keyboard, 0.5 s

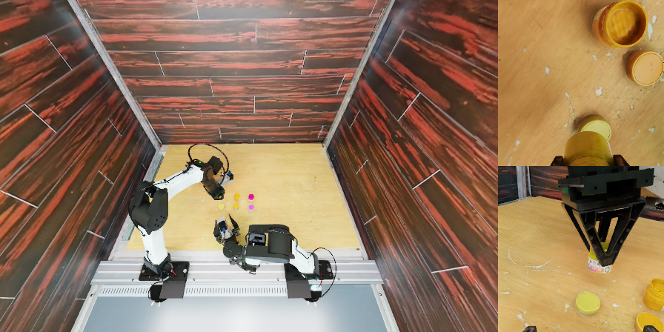R -122 797 310, -37 6 93, 92 -12 38, 62. L -153 809 437, 23 97 -1, 64 -16 -75, 30. Camera 884, 0 79 62, 100 0 0

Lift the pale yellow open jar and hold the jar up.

L> a1 r1 s36 k5 e9 l7 x12
